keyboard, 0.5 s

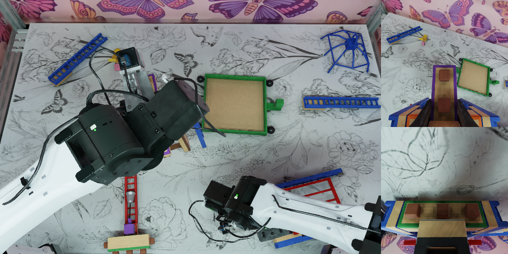R 203 809 125, 48 87 13, -24 -1 97, 31. L -74 539 286, -5 67 74, 97 -15 21, 31. Camera 866, 0 92 40, 100 0 0

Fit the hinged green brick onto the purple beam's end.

R> x31 L> x31
